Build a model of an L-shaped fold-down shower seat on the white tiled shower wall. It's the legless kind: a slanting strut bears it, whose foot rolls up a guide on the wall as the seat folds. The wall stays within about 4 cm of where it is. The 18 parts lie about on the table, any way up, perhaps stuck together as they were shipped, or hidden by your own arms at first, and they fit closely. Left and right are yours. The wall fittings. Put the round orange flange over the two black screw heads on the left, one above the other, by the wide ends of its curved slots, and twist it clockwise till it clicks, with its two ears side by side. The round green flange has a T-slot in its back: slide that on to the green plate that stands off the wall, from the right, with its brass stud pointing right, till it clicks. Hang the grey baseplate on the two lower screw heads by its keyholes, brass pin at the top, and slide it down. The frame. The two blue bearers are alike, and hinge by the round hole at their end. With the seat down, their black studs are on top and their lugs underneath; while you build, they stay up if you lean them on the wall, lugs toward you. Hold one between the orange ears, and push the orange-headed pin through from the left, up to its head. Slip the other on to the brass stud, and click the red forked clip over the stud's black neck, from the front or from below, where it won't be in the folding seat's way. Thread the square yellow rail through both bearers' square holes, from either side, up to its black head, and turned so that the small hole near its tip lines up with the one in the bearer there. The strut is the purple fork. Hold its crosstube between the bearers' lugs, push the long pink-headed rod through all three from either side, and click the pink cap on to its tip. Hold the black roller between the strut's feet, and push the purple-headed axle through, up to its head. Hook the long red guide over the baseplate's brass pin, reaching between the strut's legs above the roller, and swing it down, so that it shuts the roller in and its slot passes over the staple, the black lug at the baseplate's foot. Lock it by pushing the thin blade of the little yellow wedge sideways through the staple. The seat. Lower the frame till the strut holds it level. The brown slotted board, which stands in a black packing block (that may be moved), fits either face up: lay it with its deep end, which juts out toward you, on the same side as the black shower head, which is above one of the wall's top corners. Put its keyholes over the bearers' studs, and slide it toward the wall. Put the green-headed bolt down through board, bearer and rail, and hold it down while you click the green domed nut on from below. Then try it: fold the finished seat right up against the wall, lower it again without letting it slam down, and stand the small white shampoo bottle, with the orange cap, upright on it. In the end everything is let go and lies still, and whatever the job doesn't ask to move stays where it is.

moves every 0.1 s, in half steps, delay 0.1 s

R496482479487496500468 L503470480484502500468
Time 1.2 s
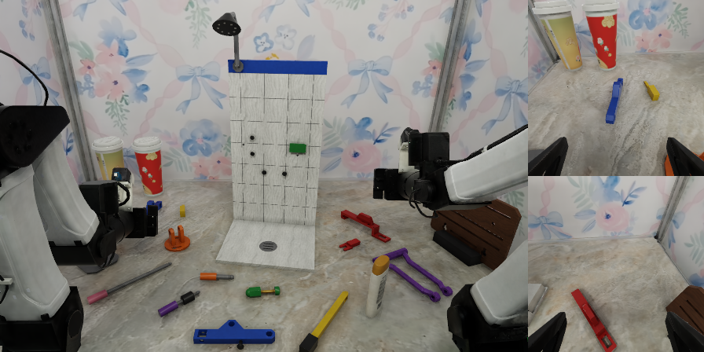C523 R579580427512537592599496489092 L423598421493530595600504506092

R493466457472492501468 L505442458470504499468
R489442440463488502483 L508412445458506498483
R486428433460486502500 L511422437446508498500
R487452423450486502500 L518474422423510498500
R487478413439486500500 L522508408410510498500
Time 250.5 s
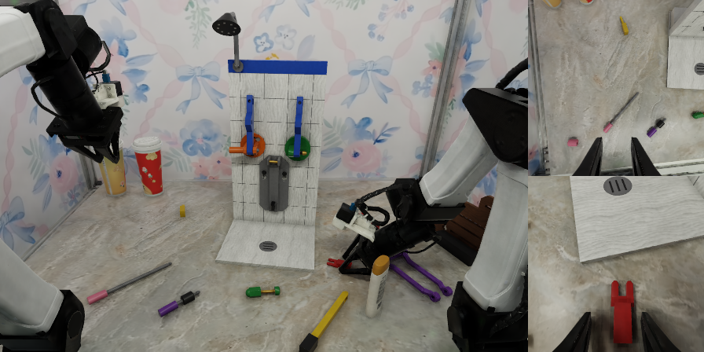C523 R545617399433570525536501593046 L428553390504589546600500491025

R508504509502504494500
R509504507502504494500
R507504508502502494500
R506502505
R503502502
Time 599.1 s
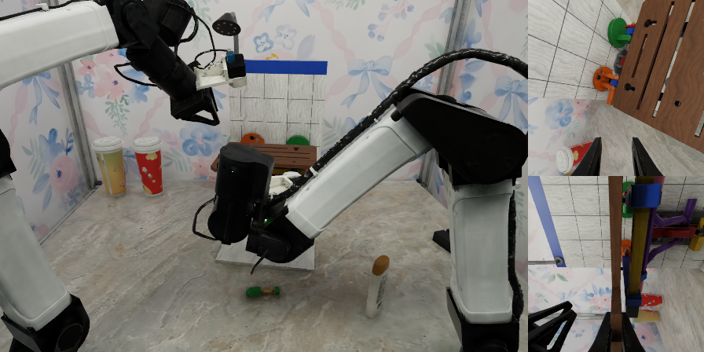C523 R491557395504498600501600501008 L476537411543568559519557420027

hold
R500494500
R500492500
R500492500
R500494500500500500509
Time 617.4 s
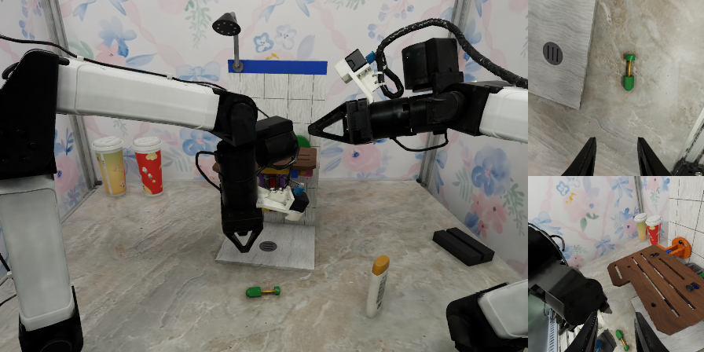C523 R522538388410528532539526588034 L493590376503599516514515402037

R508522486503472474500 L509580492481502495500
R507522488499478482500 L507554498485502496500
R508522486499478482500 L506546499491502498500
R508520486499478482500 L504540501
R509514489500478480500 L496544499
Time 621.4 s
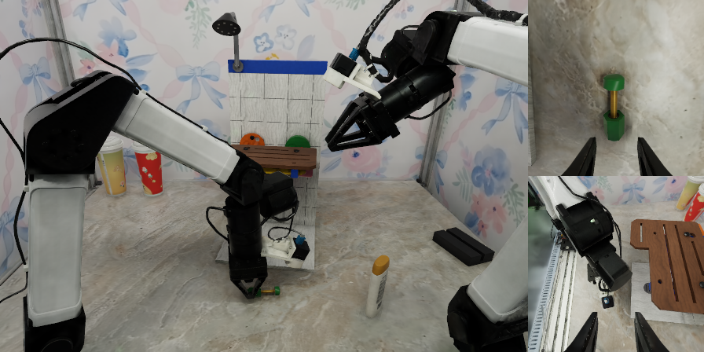C523 R528542384419559503505502600034 L494615375505600507513506401037

L508522509
L507518508
L507516508
L507514508
L507512508
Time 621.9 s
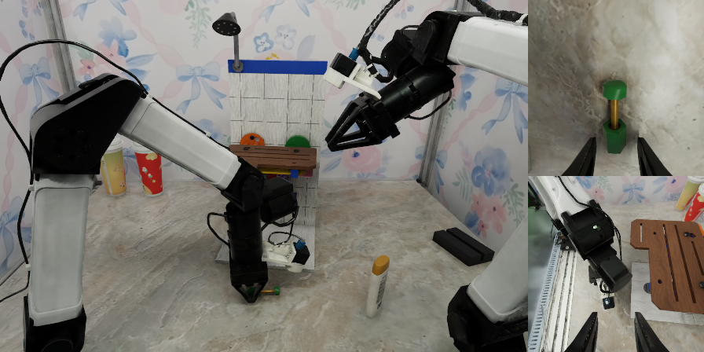C523 R528542384419559503505502600034 L494617375505600507513506401037

L505510507
L503506505
L503506505
L503504505
L503504505
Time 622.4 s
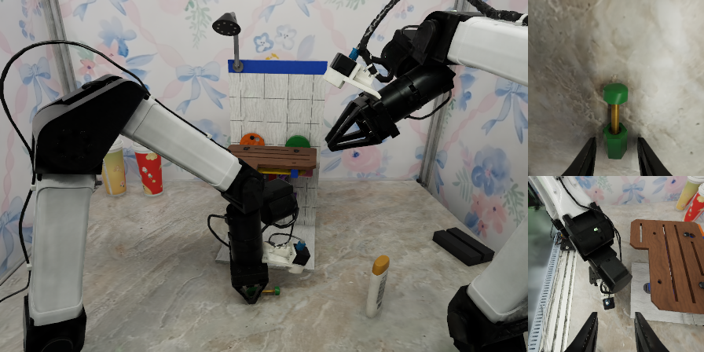C523 R528542384419559503505502600034 L494618375506600507513506401037

L503504502
L503504502
hold
hold
hold
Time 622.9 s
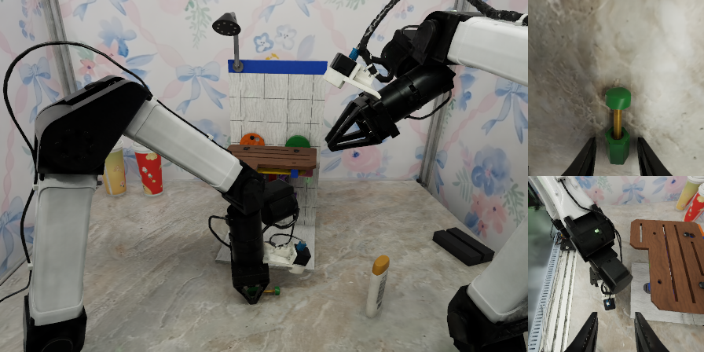C523 R528542384419559503505502600034 L495619376506600507513506401037

hold
L500498500500498500473
L500498500500498500473
L500498500500498500486
L500498500500498500491
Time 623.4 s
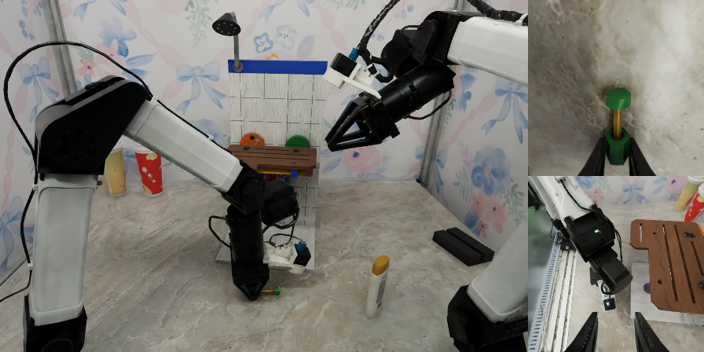C523 R528542384419559503505502600034 L495619376506600507513506401019

L500498500500498500491
L500498500500498500491
hold
hold
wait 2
L498474496
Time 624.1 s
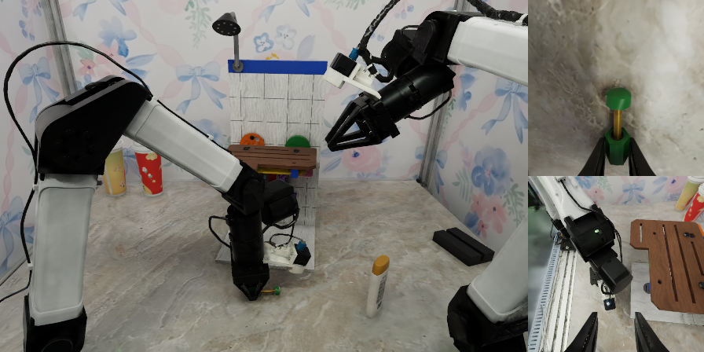C523 R528542384419559503505502600034 L495619376506600507514506401019

L498450493500502500490
L501442496507496491490
L509434502517492478490
L513442506525486469490
L514460508528482464490
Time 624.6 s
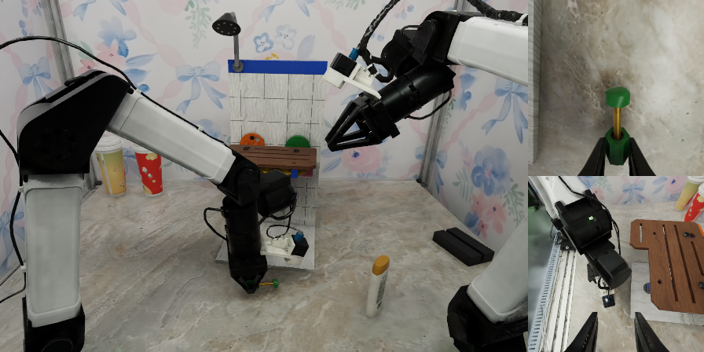C523 R528542384419559503505502600034 L494612375511599511518509402019

L520470510531480461490
L528470517533478458490
L535462523537476453490
L540456527538476451490
L539452528540476450490
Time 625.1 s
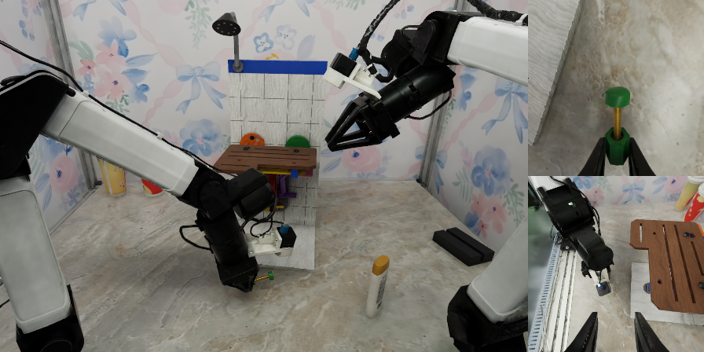C523 R528542384419559503505502600034 L493611374526592528533519407019

L538450530538474448490
L537448531538472448490
L538444532539472447490
L538442532539472447490
L537438531540472445490
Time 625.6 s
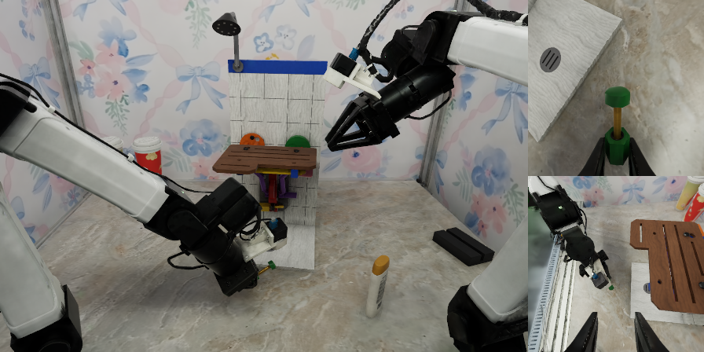C523 R528542384419559503505502600034 L495609375539579548550525417019

L535432533540470445490
L534426532542468444490
L532420533540466442490
L531418532540466442490
L532418533538464446490
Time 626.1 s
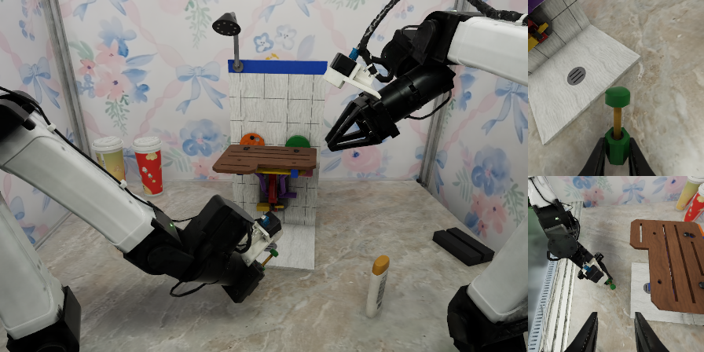C523 R528542384419559503505502600034 L499604378546557568568526431019

L529416531538464448490
L532404530538462448490
L533394529538460448490
L539378528539460447490
L547362527538460446490
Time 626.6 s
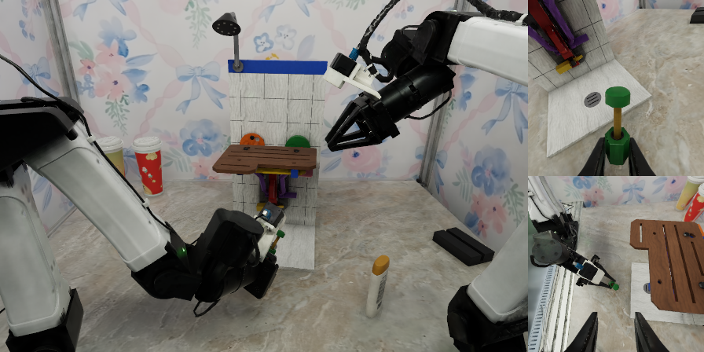C523 R528542384419559503505502600034 L505595381542534584583523449019

L551350525539462444490
L550348521538462448490
L546352519538464451490
L543354513536464454490
L522390507527474465490
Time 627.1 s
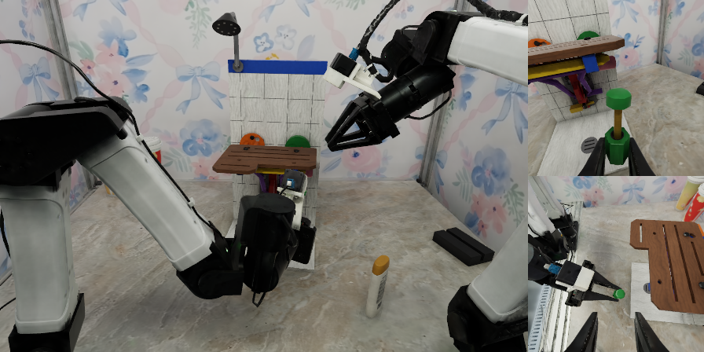C523 R528542384419559503505502600034 L518573385530504595595508470019

L502424501517482475490
L487456497508490486490
L492472497505494491490
L498478496505496494490
L499478494505498494490
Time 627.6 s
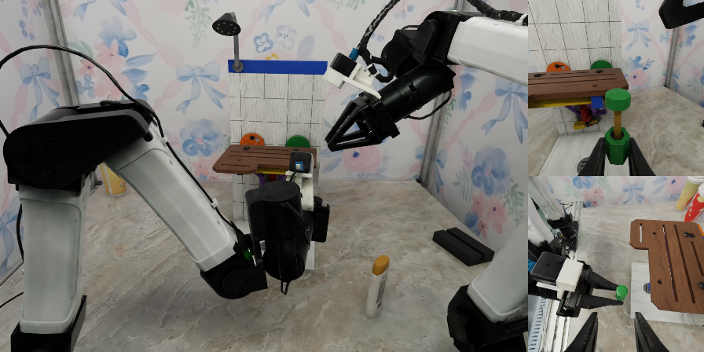C523 R528542384419559503505502600034 L518566386522496597598502478019

L501482496504500495490
L502488497
L503494500
L503496500
hold
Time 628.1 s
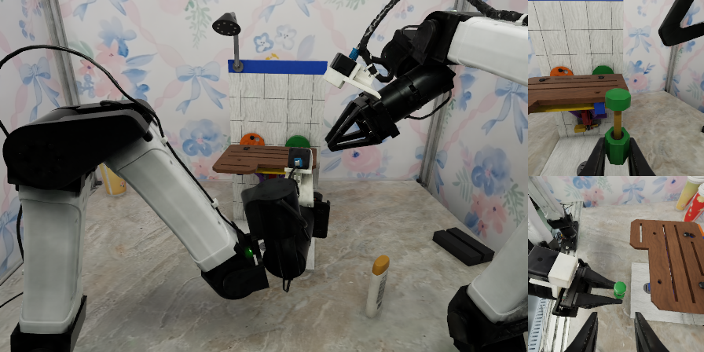C523 R528542384419559503505502600034 L518564386522494597598501478019

hold
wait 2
R484514500503500500500
R469526504504500501500
R473528505
R470528502
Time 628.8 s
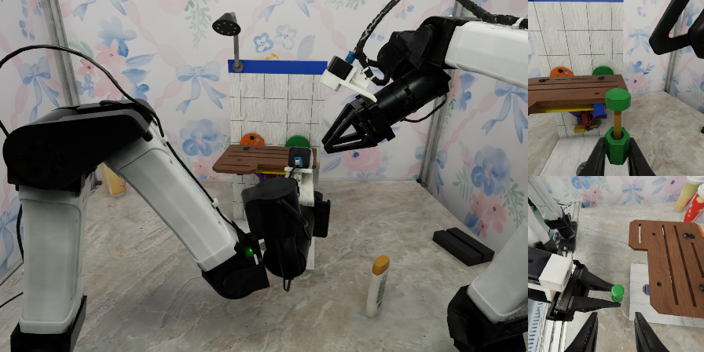C523 R525545384419559502504502600034 L518564386522494597598501478019

R472522506506502502500
R472522503506502502500
R475520503506502502500
R476514504506502502500
R479512501
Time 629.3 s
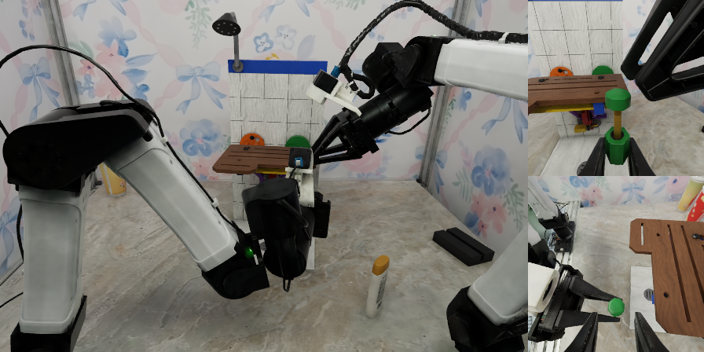C523 R521549385419558503505500600034 L518564386522494597598501478019

R480512500
R483512499
R484514498
R485512496
R491510495
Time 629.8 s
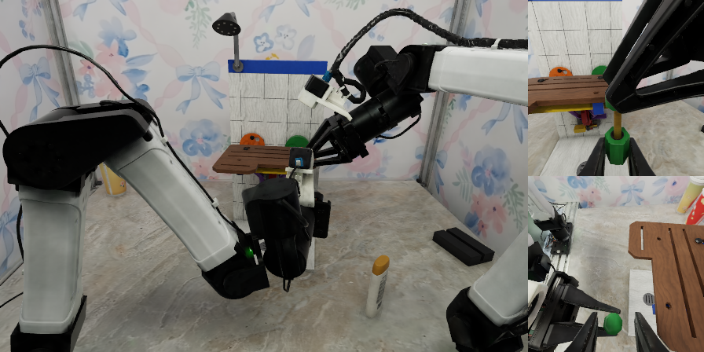C523 R518551386418557504505500600034 L518564386522494597598501478019

R494506495
R497504495
R498506493
R498506493
R498506493
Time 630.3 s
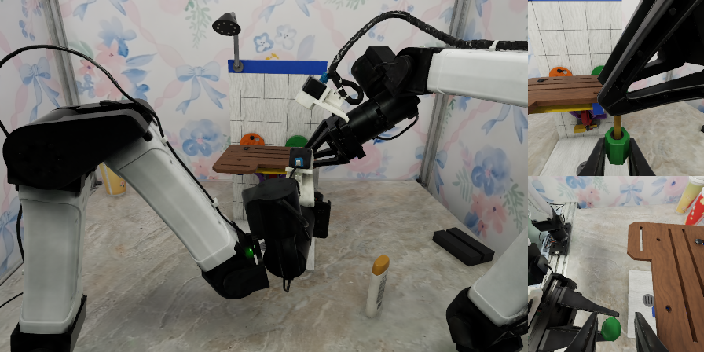C523 R517551386418557505505499600034 L519564386522494597598501478019

R498504493
R500502497
R500500497
hold
hold
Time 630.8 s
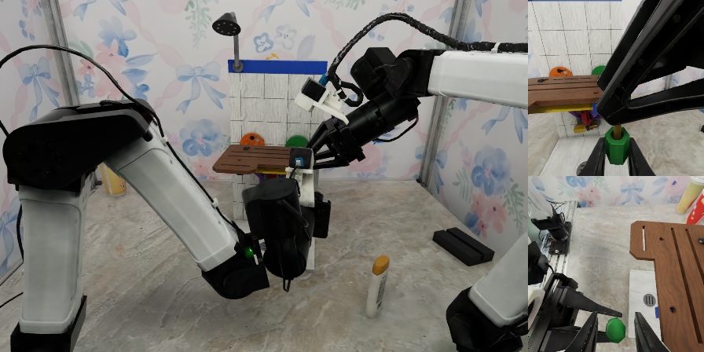C523 R517552385418558505505499600034 L519564386522494597598501478019

hold
hold
R500500500500500500475
R500500500500500500475
R500500500500500500487
R500500500500500500492
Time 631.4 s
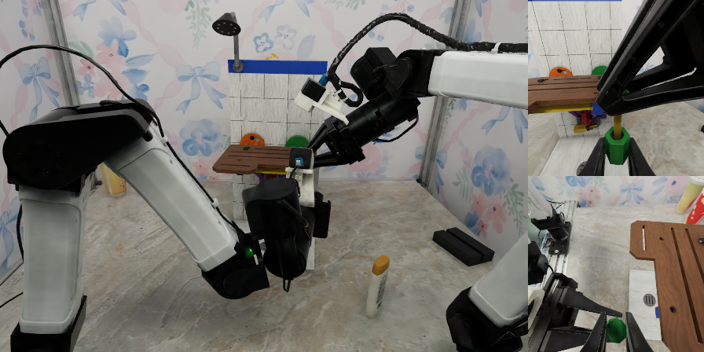C523 R517552386418558505505499600017 L519564386522494597598501478019

R500500500500500500492
R500500500498500499493
hold
hold
hold
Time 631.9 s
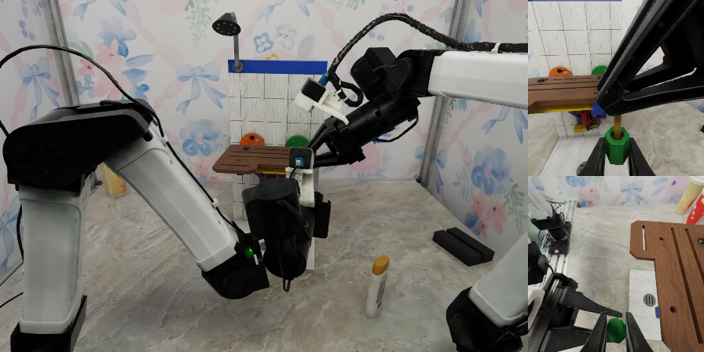C523 R517552386418558505505499600017 L519564386522494597598501478019

hold
R498494499502500501490 L500506500499498502490
R497488500503498502490 L500512500499498504490
R494482501503498505490 L499518502498498509490
R494476501507498508490 L499522502497498510490
R494476501507496508490 L499524502497498510490
R492470501508496509490 L497528500497498513490
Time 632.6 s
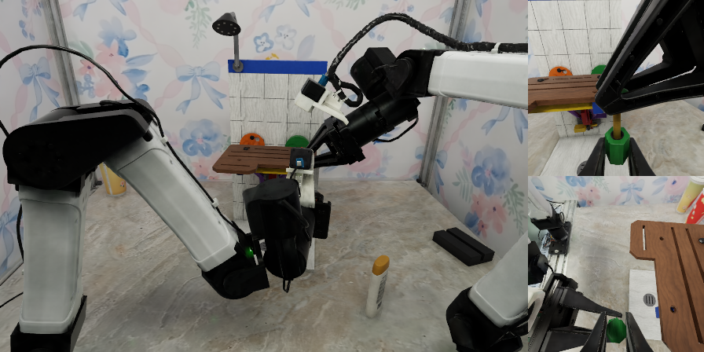C523 R517552385419558505505499600017 L519564386522494597598502478019

R490464500510496513490 L497534500496496515490
R490458500512494514490 L496538502496496518490
R487456500512494514490 L496542502495496519490
R487450500515494517490 L496546502496496522490
R486444499516492518490 L494552501494496523490
R486444499516492518490 L494552501494496523490
R486444499515492517490 L496550502496496522490
R487444500513494516490 L496546502497496520490
R490450500512494514490 L496540502498496516490
R492454501509496512490 L497536500497498513490
R492456501510496510490 L498540503498498516490
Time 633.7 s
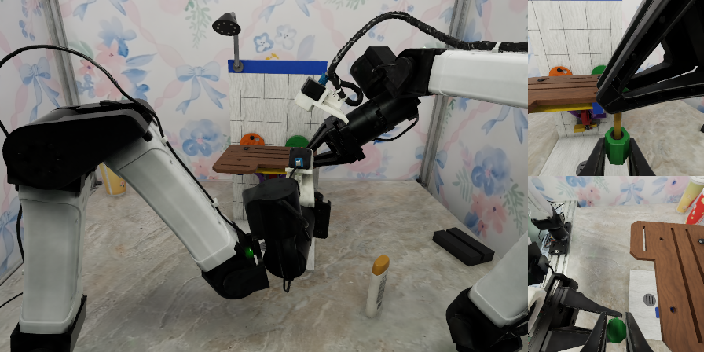C523 R517551385419558505505499600017 L519564386522494597598500478019

R493464502508496509490 L499536502497498513490
R494470501505498507490 L498532503497498510490
R496474502503498505490 L498528503498496509490
R498478503503500502490 L498522503498498506490
R499482502500500500490 L498518503500498503490
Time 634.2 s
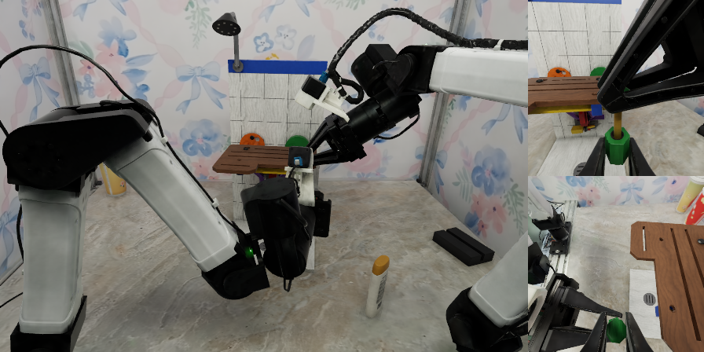C523 R517550385419559505506499600017 L519563385523493597597499477019

R498480503 L498522503
R498476503 L496526505498496506490
R499474504 L496532505497496508490
R499472504 L496538505497494510490
R498474503 L493538505497494510490
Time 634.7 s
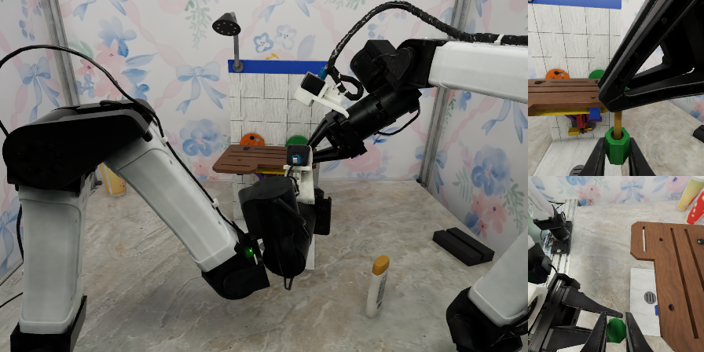C523 R517549385420560504506500600017 L519562385525491597597496475019

R498474503503498505490 L493538505497494510490
R498476503505498507490 L493540505496494512490
R496478505505498507490 L493540505496492512490
R496478505505498507490 L493542505496492512490
R496478505505498507490 L493540505497492513490
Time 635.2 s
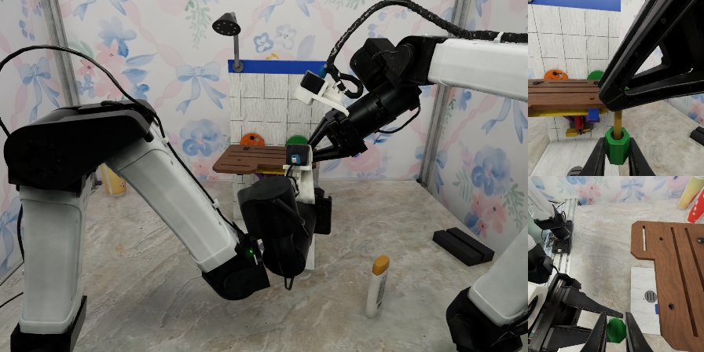C523 R517549385421561504506501600017 L520562385525490596597495474019

R495474503507498508490 L492536507496492515490
R495470503508498509490 L491534505496492515490
R493472502507498508490 L491534505496494515490
R495476503505498509490 L491536505496494515490
R493478502505498509490 L491538505495492516490
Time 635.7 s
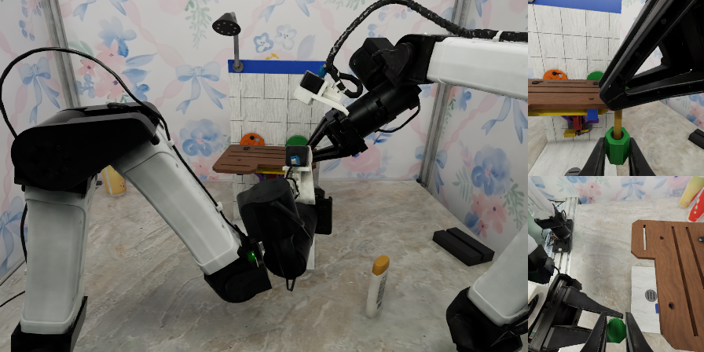C523 R517549385421561504506501600017 L520561385525489596596493474019

R493482502507498508490 L491540505494492518490
R493482502507498508490 L491540505494492518490
R490478503509496512490 L489552507493492525490
R486472502512494517490 L488562506491490531490
R487472500513494516490 L488562506491490531490
R486468502515494520490 L487568507490490535490
R484466500517492521490 L487576507491490541490
R482464501518492522490 L487582507488490544490
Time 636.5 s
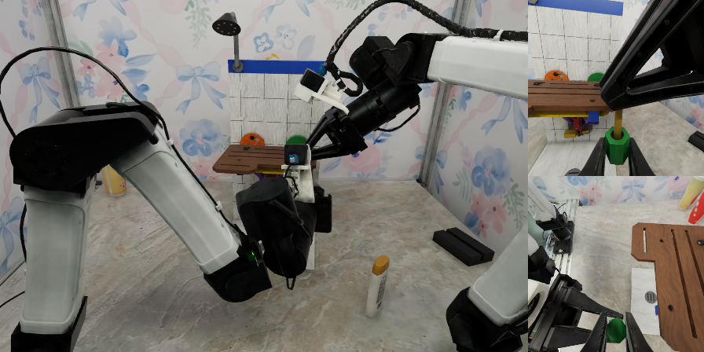C523 R517548385420560504505501600017 L520560385524489596596492475019

R482462501520490523490 L488588506489490547490
R480460500521490524490 L488596506488490551490
R481456498523490526490 L489600504486490553490
R481456498523490526490 L491600505488492551490
R481454498523490526490 L492598504488492551490
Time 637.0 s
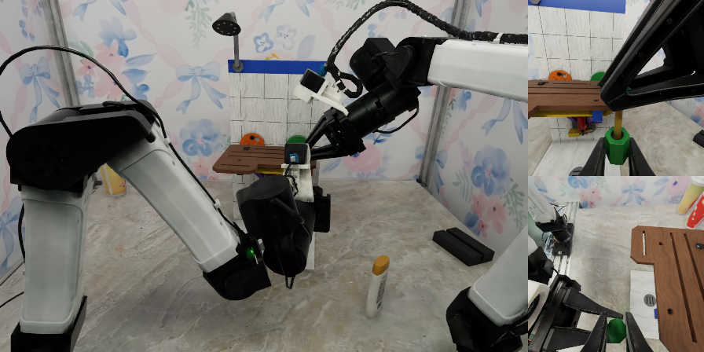C523 R515545385416554505503496600017 L518564386521493598598499479019

R490474497513494516490 L496578502491498541490
R500528503495502496490 L499526502498498516490
R505560509484506485490 L499504502
R508570509480508480490
R508572509480508480490
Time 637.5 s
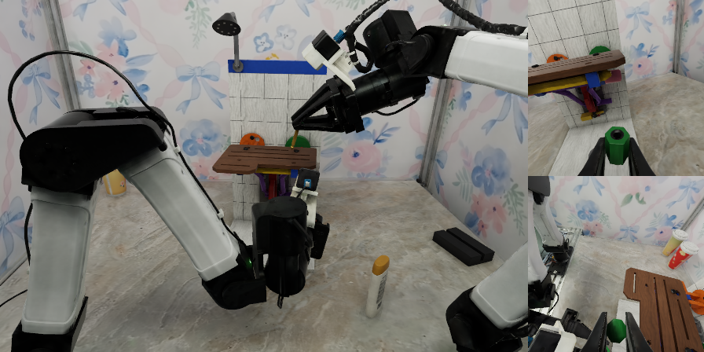C523 R513534384409540506498482598017 L518574386520500598597516480019

R509562507482508481490
R509544505488506486490
R506520502496504492490
R504506501
hold
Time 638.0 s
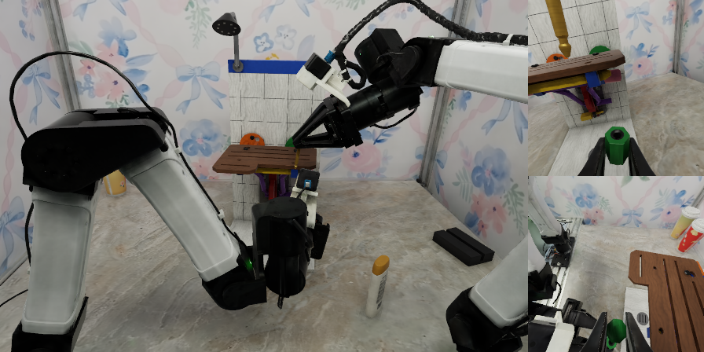C523 R514542385413548505501491600017 L518574386520500598597516480019

hold
R500496500
R500496500
R500496500
R500496500
R500496500
R500496500
R500496500
R498496499
R498496499
R498496499
R498496499
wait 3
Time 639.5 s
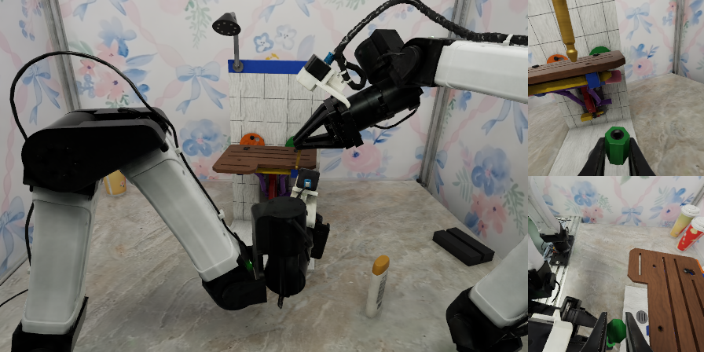C523 R514542385413548505501490600017 L518574386520500598597516480019

hold
R500496513498502499490
R499496530495506496490
R498496544493508492490
R498496554490510490490
R499500553489510489490
R503504551490512487490
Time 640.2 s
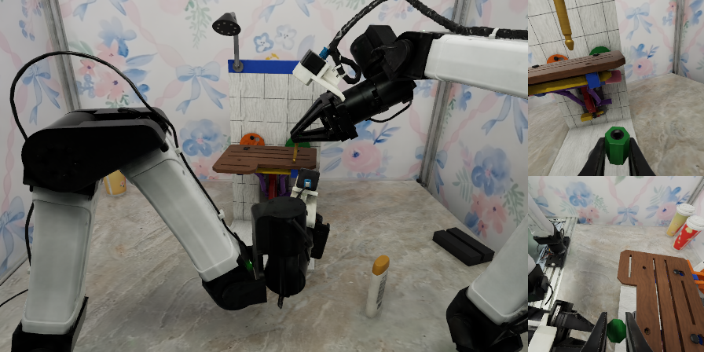C523 R513540392413550507503492600017 L518574386520500598597516480019

R506506535491510488490
R505508532491510488490
R505508532490508490490
R504508537490508490490
R505510529492508491490
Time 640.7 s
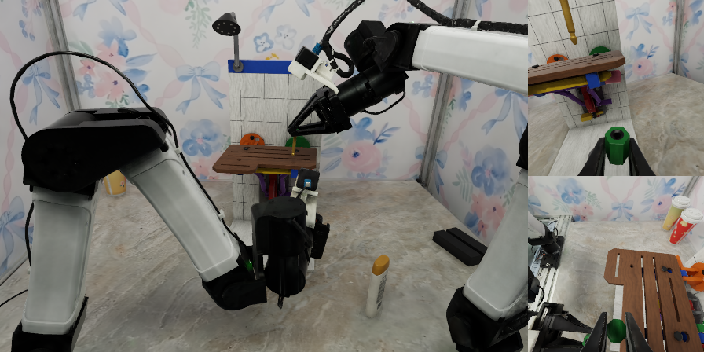C523 R513540398415553508506495600017 L518574386520500598597516480019

R506514522493506489490
R505516519495506491490
R506518522496506492490
R506522525495506493490
R506522525495506493490
